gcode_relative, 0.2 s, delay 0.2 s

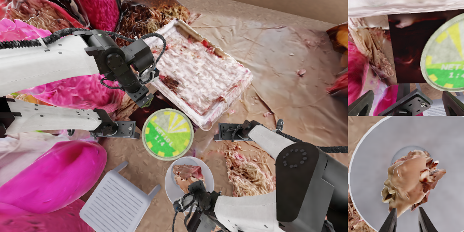R -276 -87 275, -8 17 -98, 93 37 -1, 29. L 129 159 451, 1 -2 -100, -70 -71 1, 94. Camera -82 1 896, 27 2 -96, 3 -100 -2

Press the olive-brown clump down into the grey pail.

T1 G91 G1 X-0.1 Y-0.1 Z0.4 A0.0 B0.0 C0.0 S28.0
